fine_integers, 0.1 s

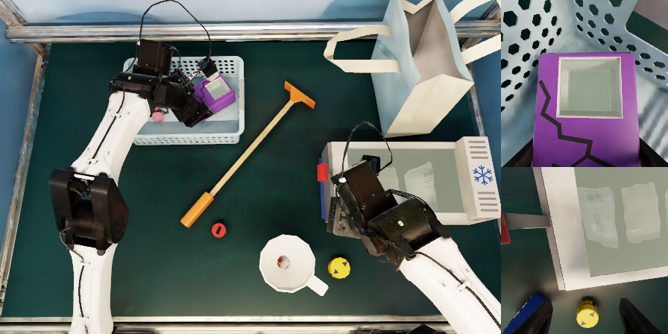R 266 -201 130, 25 -6 -97, -16 -99 2, 65. L 573 135 38, 31 -45 -84, -82 -57 0, 80. Camera 150 -1 853, 29 1 -96, 0 -100 -1
26573,-20141,12976,30698,-2404,4019,6450,57328,13499,3771,24666,-12898,7354,8047

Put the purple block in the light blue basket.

26545,-20152,12958,30697,-2403,4013,6418,57328,13499,3771,24666,-12898,7354,9220
